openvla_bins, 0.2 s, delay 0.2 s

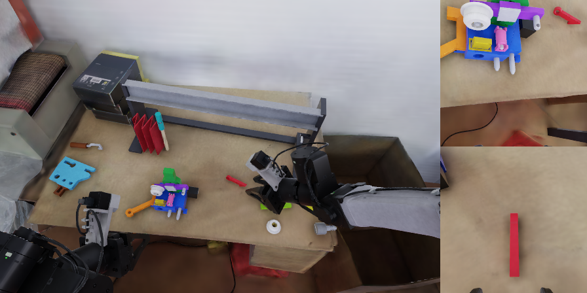R 88 103 704, -68 2 74, 53 -69 50, 39. L -172 188 555, 47 -7 88, 88 -10 -47, 40. Camera 673, 0 -58 -81

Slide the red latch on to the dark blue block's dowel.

118 125 139 130 126 130 110 128 128 128 128 128 128 110
